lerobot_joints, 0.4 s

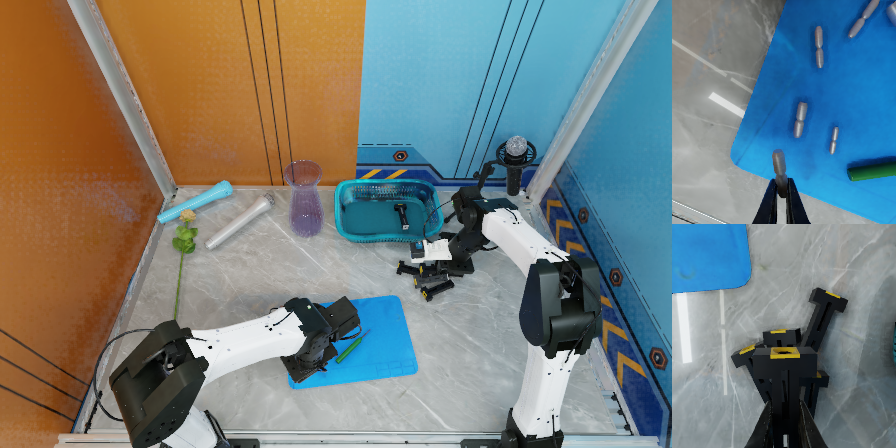R joints 8 116 94 -61 -15 -85, 401 -208 81, 8 27 -96, 99 5 10, 16. L joints -53 89 56 -57 -7 -88, 171 112 52, 11 7 -99, 56 -83 0, 7. Camera -132 55 900, 64 0 -77, 0 -100 1
{"right_j1.pos": 7.7, "right_j2.pos": 115.6, "right_j3.pos": 93.7, "right_j4.pos": -61.2, "right_j5.pos": -14.7, "right_j6.pos": -84.8, "right_grip.pos": 18, "left_j1.pos": -53.4, "left_j2.pos": 89.3, "left_j3.pos": 56.1, "left_j4.pos": -56.7, "left_j5.pos": -7.4, "left_j6.pos": -87.5, "left_grip.pos": 8}

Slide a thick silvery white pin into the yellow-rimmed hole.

{"right_j1.pos": 8.7, "right_j2.pos": 100.9, "right_j3.pos": 76.3, "right_j4.pos": -47.9, "right_j5.pos": -19.8, "right_j6.pos": -90.1, "right_grip.pos": 0, "left_j1.pos": -53.2, "left_j2.pos": 91.0, "left_j3.pos": 63.6, "left_j4.pos": -59.5, "left_j5.pos": -7.4, "left_j6.pos": -64.3, "left_grip.pos": 0}
